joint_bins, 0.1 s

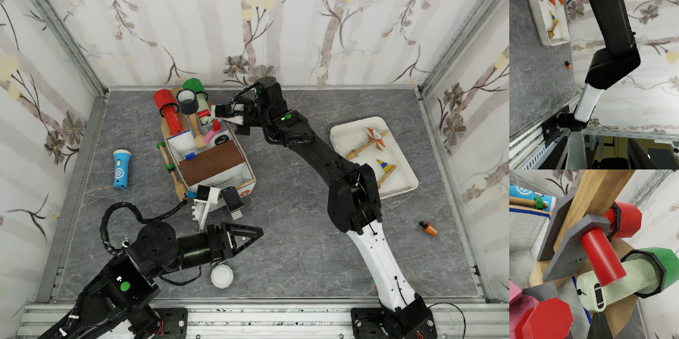R joints 31 150 139 -12 -39 -52, 534 138 139, 26 90 -36, 86 -4 51, 0. L joints -45 43 33 0 28 -78, 152 39 268, 28 -94 -18, -10 -21 97, 54. Camera 2 36 858, 45 0 -89, 0 -100 0

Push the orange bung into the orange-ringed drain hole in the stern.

125 121 119 129 125 126 0 128 128 128 128 128 128 136
